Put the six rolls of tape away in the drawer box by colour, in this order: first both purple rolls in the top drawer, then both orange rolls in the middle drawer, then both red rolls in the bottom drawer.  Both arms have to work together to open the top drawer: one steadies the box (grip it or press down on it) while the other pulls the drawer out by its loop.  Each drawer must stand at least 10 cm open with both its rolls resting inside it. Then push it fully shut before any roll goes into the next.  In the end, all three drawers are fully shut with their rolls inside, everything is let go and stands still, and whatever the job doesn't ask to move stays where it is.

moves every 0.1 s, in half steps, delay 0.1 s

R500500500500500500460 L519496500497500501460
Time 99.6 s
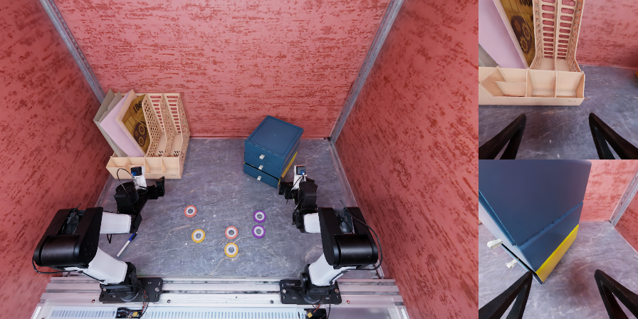C551 R561695382495532595600499505088 L412695379505531595600491497088

R500500500500500500460 L540490500496500501460
R500500500500500500460 L576482500495504503463
R500500500500500500460 L599468501499508504483
R500500500500500500460 L612458505501510504491
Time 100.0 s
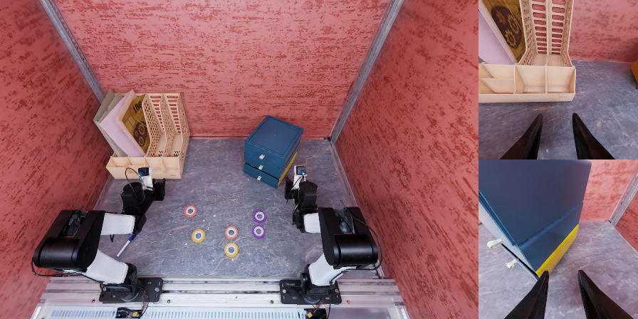C551 R561695382495532595600499505020 L423695378511535593599492491033

R500500500500500500480 L616458506501510504500
R499508470494500500500 L618470507498510506500
R498518442490498499500 L618482505496510507500
R500516422479496499500 L618484505494510506500
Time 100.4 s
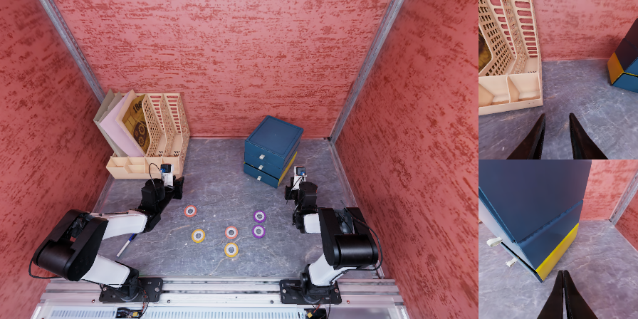C551 R561696379495534594600499505000 L443691378520535591598495481032

R500506422471492499500 L620486506494510506500
R501458458466488500500 L622482506496510507500
R501430485460484500500 L623478504496512505500
R500412519456482500500 L625478505496512505500
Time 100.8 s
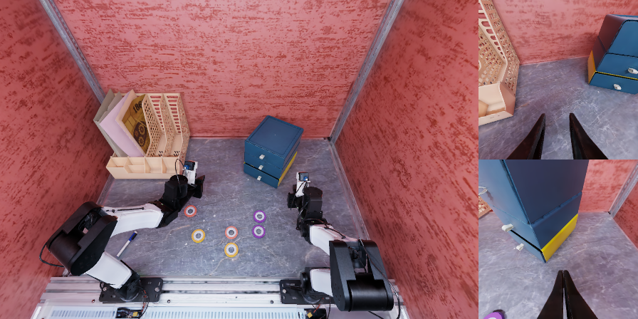C551 R562689371493543590600500508000 L469688378530538588595498468032

R498412533452482499500 L625478505496514507500
R493428535448482498500 L627480506498514508500
R491436539446484497500 L625482503497514510500
R472442554451484495500 L626484501497516510500
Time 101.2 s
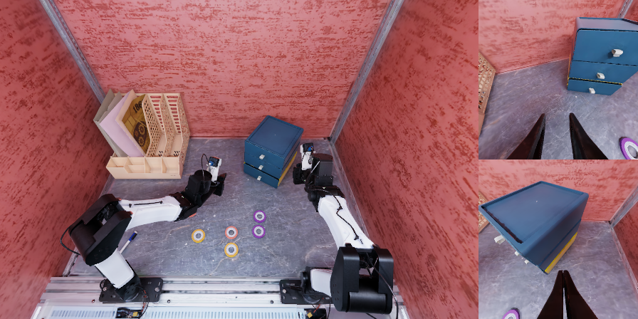C551 R562670382488554583599500514000 L488684379537539584591500459032

R456442570459486491500 L628482502497516510500
R445458572467486491500 L619478503499516508500
R440472569475488492500 L608476504500514506500
R460470546487492494500 L581476503501510504500
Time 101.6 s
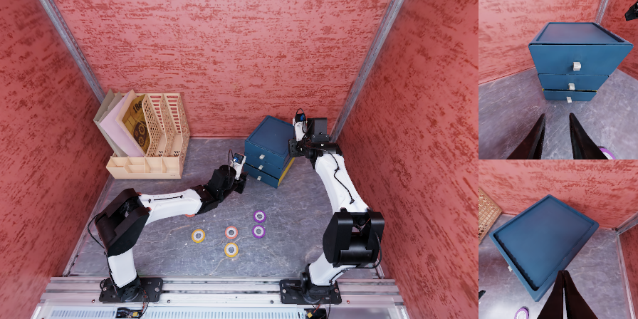C551 R556657398484566574598500521000 L510680379545540580587501450032

R478458535501496498500 L561478505501508503500
R491466514 L527476507504504499500
R496476507 L507470511506500496500
R497490503 L499478508504500495500
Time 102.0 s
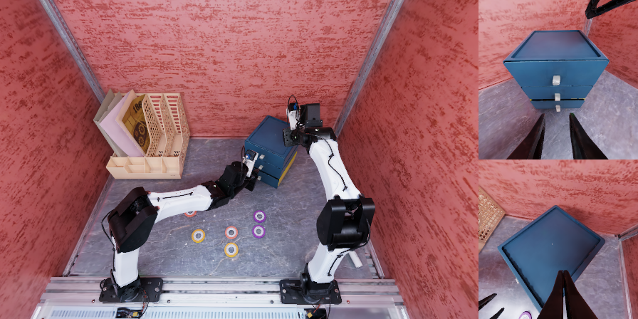C551 R552653404483567573597499524000 L519677379549539578584502447032

R497494501 L500478506504500495500
R497492503 L503478503504500495500
R497490503 L503478503504500495500
R497490503 L503478503
R497490503 L503478503504500495500
R496490505 L503478503504500495500
R496490505 L503478503
R496490505 L503478503
R496490505 L503480503
R496490505 L503480503
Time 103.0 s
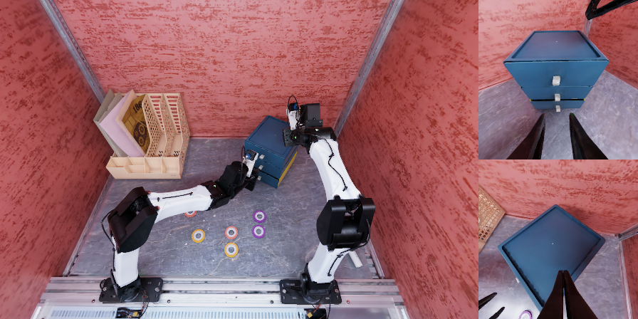C551 R552653403483567572597499524000 L520676379549538578584502447032

R496490505 L501484503
R496490505 L501488503
R497490503 L499490502
R497494501 L499490502
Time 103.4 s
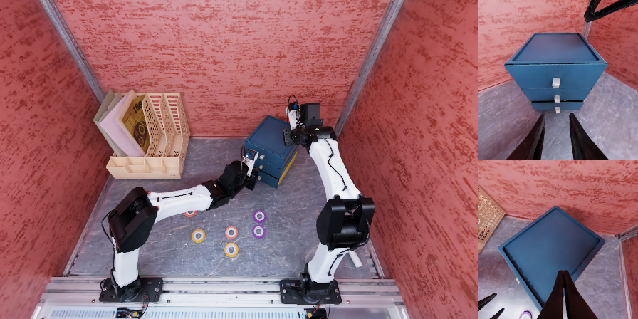C551 R552652404483567573597499524000 L520676379549538578584501447032

L499490502
L499490502
L500490500
L499490502
L499490502
L499490502
L499490502
L499490502
L500492500
L500492500
L500494500
L500494500
L500494500
L500494500
L500494500
L500494500
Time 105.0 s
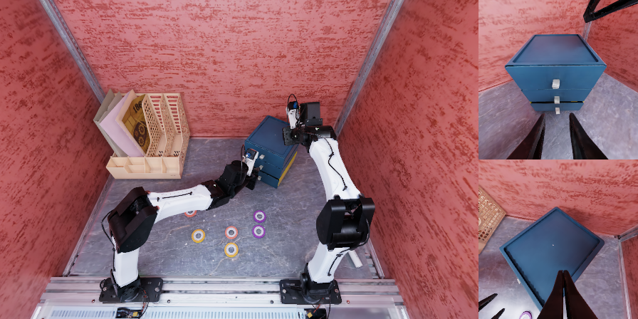C551 R552652404483566573597499524000 L520675380549537579584501447032

L500494500
L500494500
L498496499
L498496499
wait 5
L505514516497502503500
L512534533493502508500
L519538544493502508500
L522560547491502514500
L520580540488502517500
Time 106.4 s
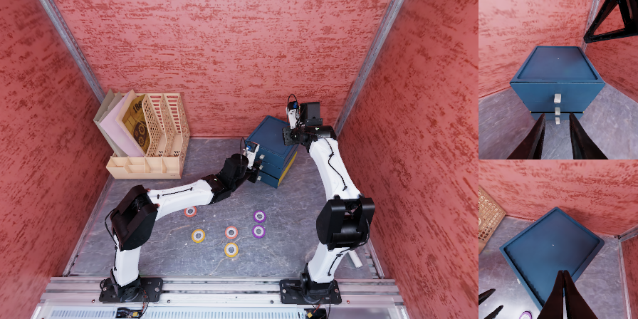C551 R552652404483566573597499524000 L522669385551533580585499447032

L521582538488502517500
L521572538489502515500
L521562538491500514500
L518542529495500509500
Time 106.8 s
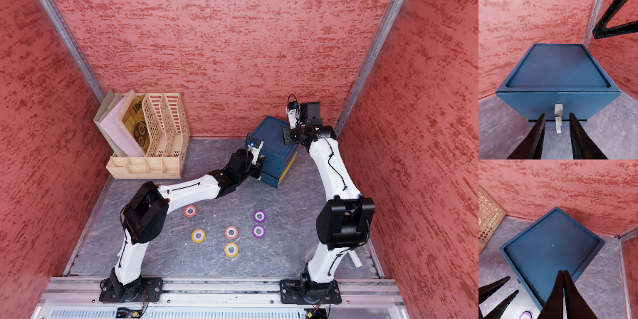C551 R552652404483566573597499524000 L526672392550535579585499447032

L517528518498500506500
L510534508498500508500
L507542504495500509500
L505556504492500510500
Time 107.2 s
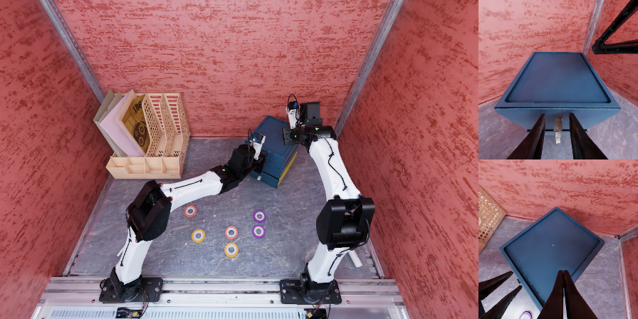C551 R552652404483566573597499524000 L528668394551532580585498447032

L506558502492500510500
L506558502492500512500
L506558502492500512500
L506558502492500510500
L506560502492500510500
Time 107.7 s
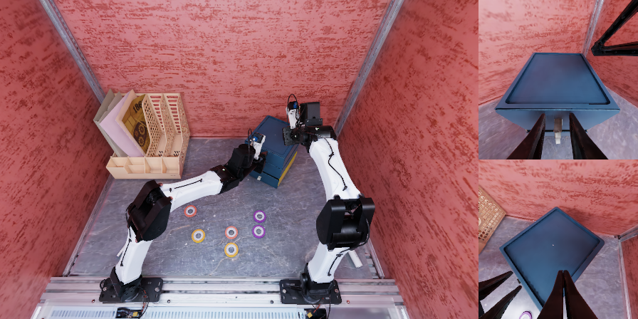C551 R552652404483566573597499524000 L528668394551532580585498447032

L506560502492500512500
L506562502492500512500
L506560502492500512500
L506562502492500512500
L506562502492500512500
L500500500500500500500
hold
hold
hold
hold
L500500500
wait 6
L500536500496500507500
L502570501489502513500
L503582499488502517500
L504592499487500519500
L504590501490500518500
L506588502490500518500
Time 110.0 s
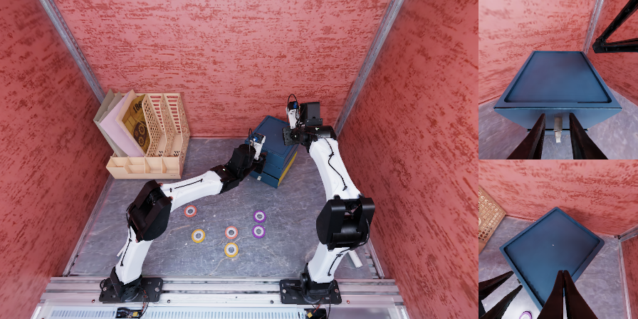C551 R552652404483566573597499524000 L528671394550534580585499447032

L504556501494500511500
L504528501497500503500
L504522501
L504524501
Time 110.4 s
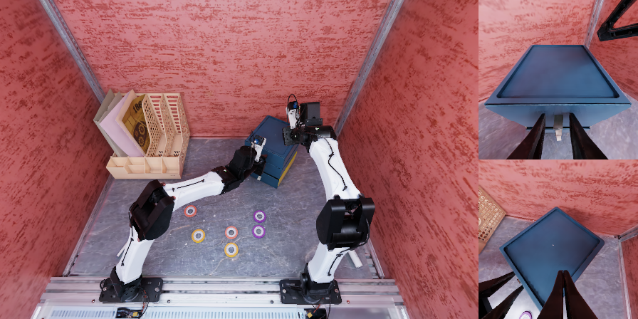C551 R552652404483566573597499524000 L528673394550535579585500447032

L504524501
L504524501
L504524501
L504524501
L504524501
L504524501
L504522501
L504522501
L504522501
L504522501
L504522501
L504520501
L502512501
hold
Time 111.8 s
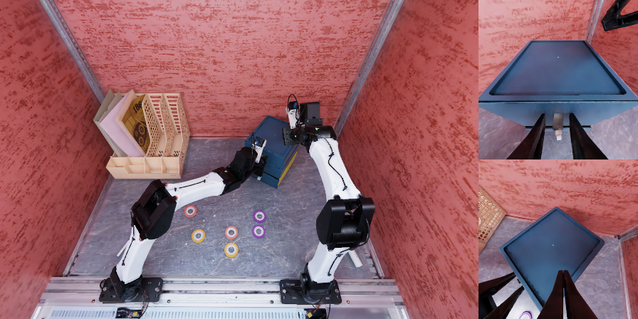C551 R552652404483566573597499524000 L528676394549537579585501447032

L501496498
L501496498
L501496498
hold
L501496498
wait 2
R498524508494500500500 L498498499502500501467
R496548513487500500500 L498498499502500501467
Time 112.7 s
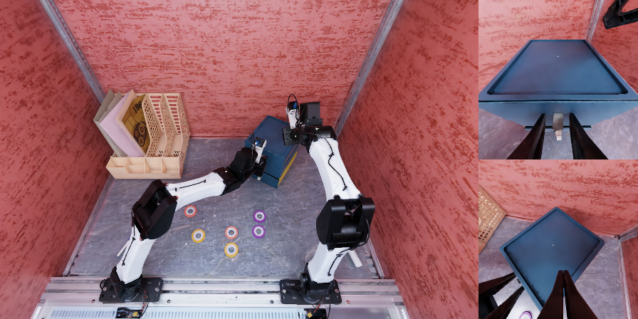C551 R552652404483567573597499524000 L528676395549537579585501447022

R495572522482500498500 L498498499500500500488
R494584525480502498500 L497498501501500503493
R495578522482502498500 L497498501501500503493
R495566515484502499500 L498498499501500503493
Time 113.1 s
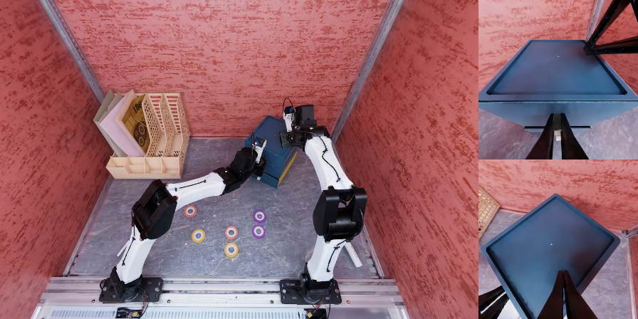C551 R551665408484574565597500524000 L528676394550537579585500447008

R499548510490502499500 L490474478506498496493
R501550504487502500500 L480448458511498491493
R501552498485502499500 L459450434511496491493
R501554496484502499500 L445452417509496490493
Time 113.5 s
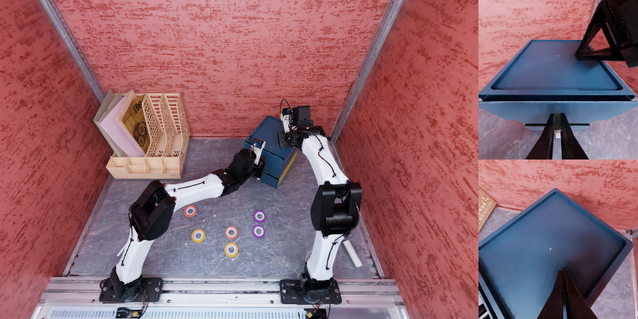C551 R550665411484573566597499525000 L526676390550536579585500447008

R501558492482502498500 L441458411509496492493
R501560490481502500500 L441464411509496492493
R502556486481502500500 L446470419506496494493
R501552484481502500500 L452476427506496496493
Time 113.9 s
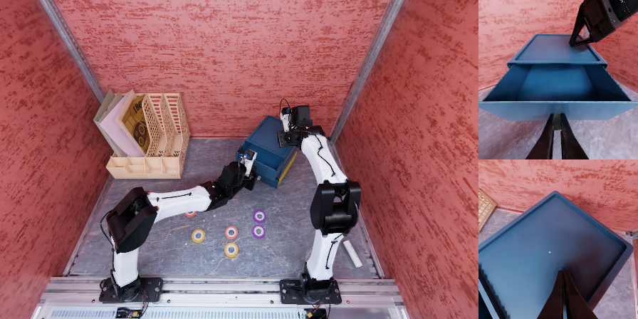C551 R550665411484573567597499525000 L517676376550536579585500447008

R502542482485502499500 L464490450503498499493
R502530480487502500500 L471504465501500504493
R502502473494502500500 L481502481
R504474468500502500500 L485502487
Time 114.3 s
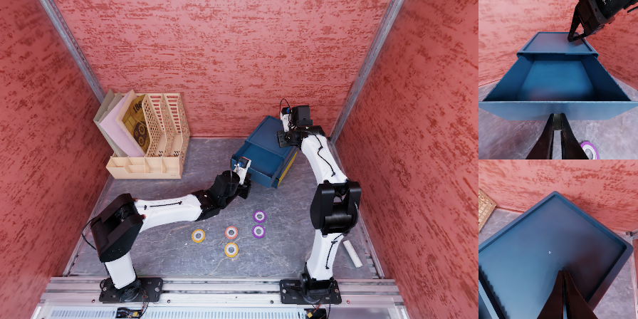C551 R550665411484573567597499525000 L513676370550536579585500447008

R504450461506502502500 L489502490
R504424457512502502500 L489502490
R504410457518502504500 L490502492
R503412459518502502500 L491502495
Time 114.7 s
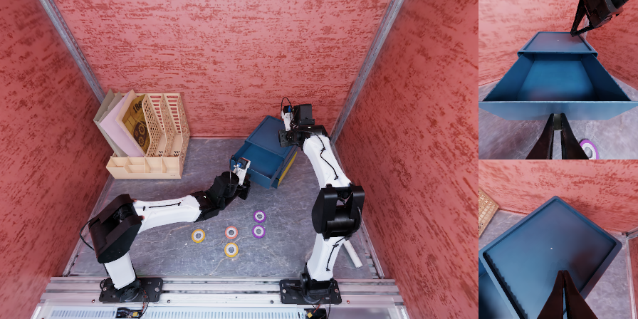C551 R550657408484569570597498524000 L513676370550536579585500447008

R506452470510500503500 L491502495
R507490479501500503500 L493502496
R506510487 L493502496
R504512489 L493502496
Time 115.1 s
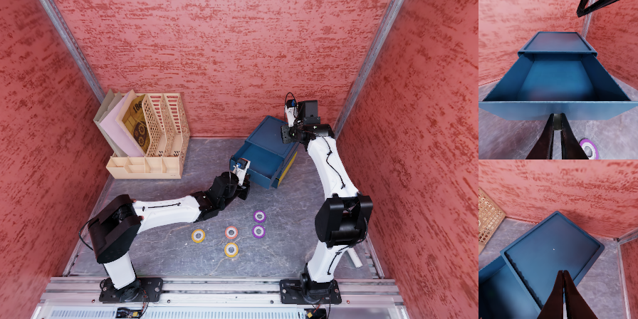C551 R551651406484566573597497524000 L513676370550536579585500447008

R501504490 L493502496
R501504490 L492502498
R501504490 L492502498
R501502490 L494502498
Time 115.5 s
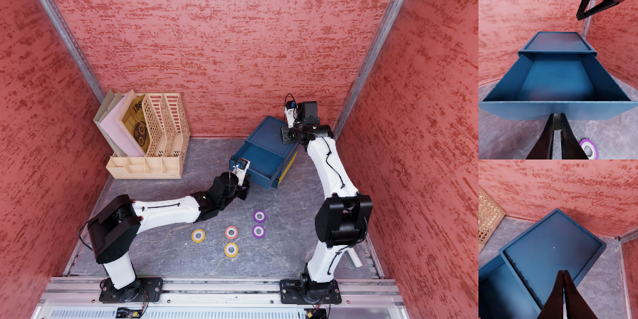C551 R550652405484566573597497524000 L512676369550536579585500447008

R502496492 L494502498
R502496492 L494502498
R502496492 L494502498
R502496492 L494502498
R502496492 L494502498
R502496492 L494502498
R502496492 L496502501
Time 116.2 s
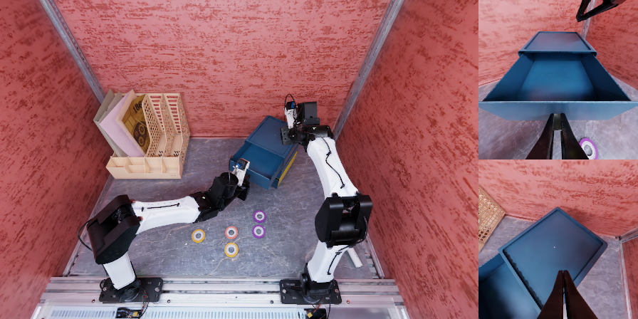C551 R550653405483567572597498524000 L512676369550536579585500447008

R502494492 L496502501
R504488495
R503486497
R503490497
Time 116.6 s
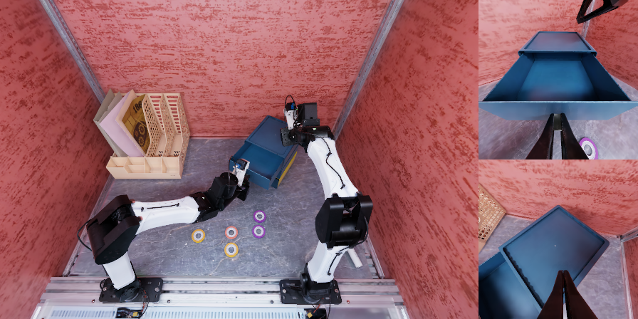C551 R550653404483567572597498525000 L512676369550536579585500447008

R503490499
R503492499
R503492499
R503492499502502501540 L497502501501498503540
R503492499502502501540 L497502501501500503540
R503492499502502501540 L500500500500498500540
R503492499502502501536 L504496501497500495522
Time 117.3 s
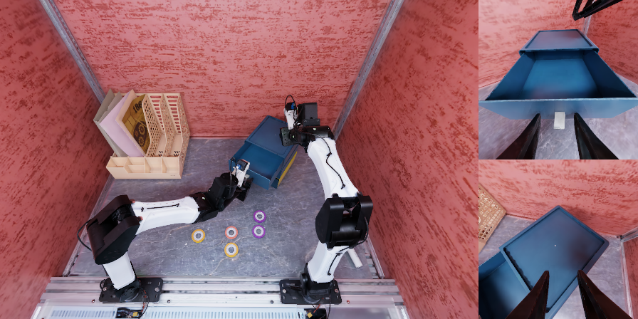C551 R550653404483567572597498525045 L511677369548537580584505447052

R503492499502502501529 L506492500496500492515
R503492499502502501512 L506490500497500491505
R503494499 L508488501497500489500
R504496501 L508486501497500489500
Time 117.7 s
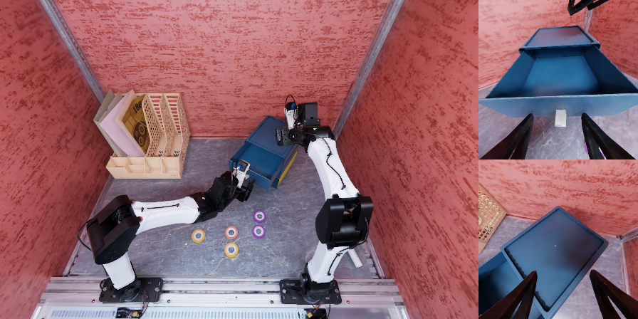C551 R550652404483567572597499525074 L511678369547538579584506447067

L508486501498500487500
L497484476496498486500
L484480453496498486500
R512496470496488501500 L474496424489502490500
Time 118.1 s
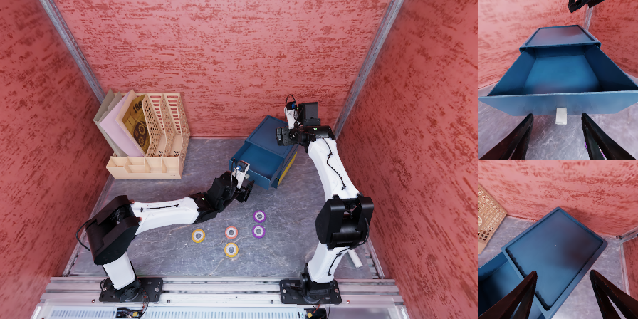C551 R550652404483566573597499524074 L509678366547539579584507447067

R520494439493476502500 L475514410482504492500
R534492404493462502500 L498552392466514501500
R537494382496452501500 L516586379453522514500
R535518381498450499500 L542604379447528520500
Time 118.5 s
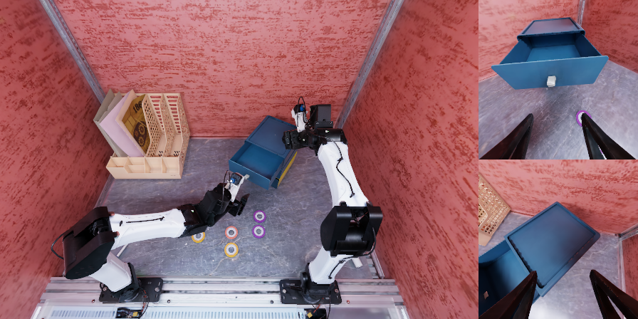C551 R557650396477567571595500531074 L506680352550545574581506442067

R530544388499448497500 L553612383445528526500
R512580413500452494500 L563606397450526526500
R499600439504456493500 L571602405455524523500
R470612457502462494500 L573588431465518510500
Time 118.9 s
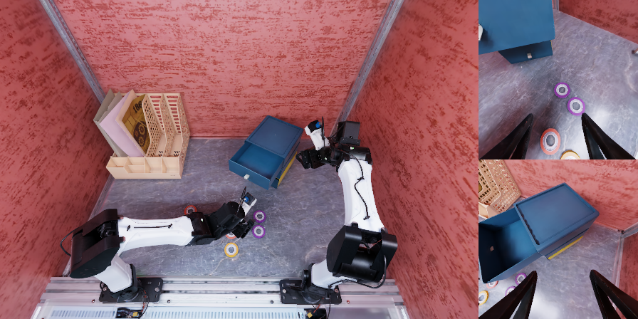C551 R566659377465569564588500548074 L514696333551569552567506426067

R456606469504466495500 L575576457475512498500
R463584479499476497500 L547560490484500497500
R472566482494484500500 L523546512490494497500
R483534494497490501500 L516520516494490494500
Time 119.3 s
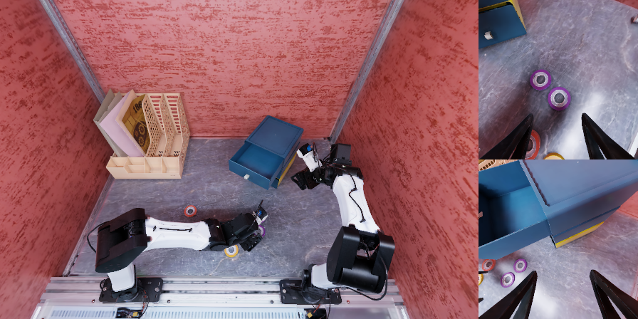C551 R563675371461572557583501556074 L519707328549576544562505422067

R486520498499492502500 L518506514495492490500
R485512499499492502500 L519506513495492490500
R485508499499492502500 L518506510494492492500
R486508498497492501500 L516508509494492492500
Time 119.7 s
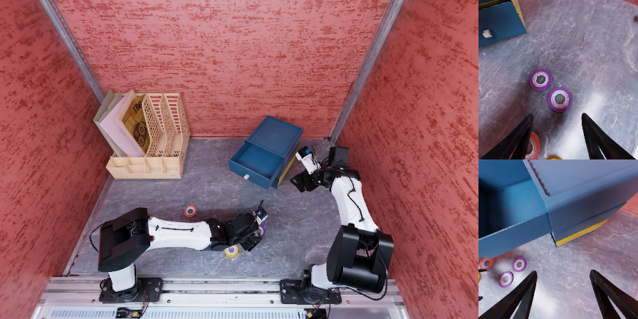C551 R562677371461572557583501556074 L519708328549575544562505422067

R486508498497492501500 L516510509494492494500
R486508498497492501500 L516510509494492494500
R486508498497492501500 L516510509494492494500
R486508498497492501500 L516508509494492494500
R486508498497494501500 L516508509494492492500
R489508496497494503500 L514504509494492492500
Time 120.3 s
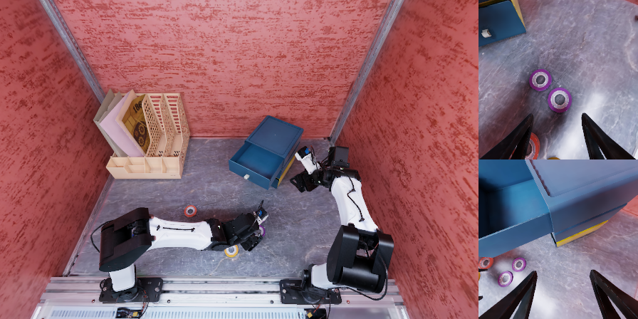C551 R562677371460572557582500557074 L519709328549576544562505422067

R489508496497494503500 L514500509494492492500
R490508497497496503500 L512500508494492492500
R490508497497496503500 L512500508494492492500
R490508497497496503500 L512500508494494492500
R490508497497496503500 L513500506494494492500
R490508497497496503500 L513500506494494492500
R490508497497496503500 L513500504494494492500
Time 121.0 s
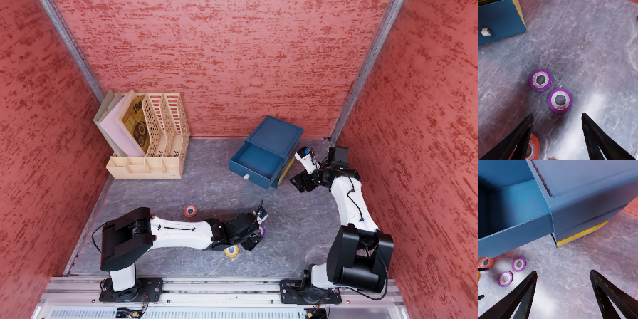C551 R562677371460572557582500558074 L519709329548576544563505422067

R492510498 L513500504494494492500
R494510498 L513500504494494492500
R497510497 L513500504494494492500
R499510497 L513500504494494492500
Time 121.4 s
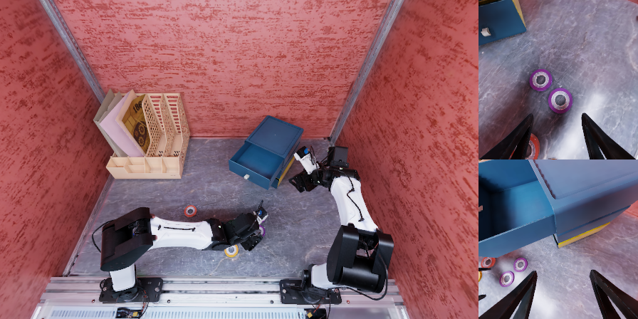C551 R561677371459571556581501559074 L519709329549576544563504423067

R499510497 L513500504496496494500
R499510497 L510500503497496495500
R499510497 L508500502
R499510497 L504500501
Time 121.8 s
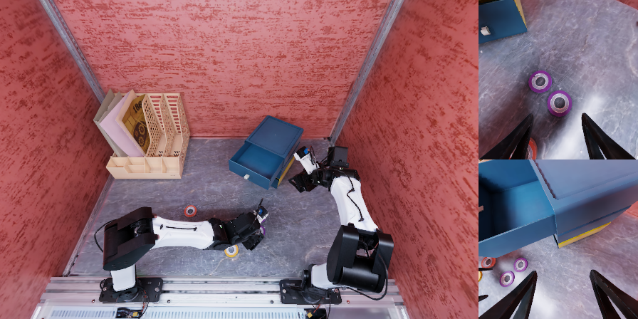C551 R561677371458571556581501559074 L521709330549575544565502424067

R499510497
R499508497
R500506500
hold
